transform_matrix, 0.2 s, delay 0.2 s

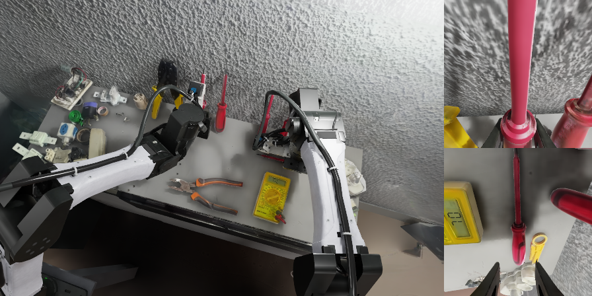R 497 -191 71, 14 -15 -98, 99 3 14, 36. L 558 104 78, 87 2 -49, 1 -100 -1, 30. Camera 216 -70 750, 34 11 -93, 31 -95 0
right matrix: -0.007 0.990 0.142 0.497 0.988 0.029 -0.152 -0.191 -0.155 0.139 -0.978 0.071; gripper: 0.036
left matrix: 0.490 0.014 0.872 0.558 -0.001 -1.000 0.017 0.104 0.872 -0.009 -0.490 0.078; gripper: 0.030

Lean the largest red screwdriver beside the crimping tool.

right matrix: -0.028 0.991 0.129 0.496 0.984 0.050 -0.169 -0.192 -0.174 0.123 -0.977 0.064
left matrix: 0.493 0.023 0.870 0.561 0.010 -1.000 0.021 0.108 0.870 -0.002 -0.493 0.074; gripper: 0.000
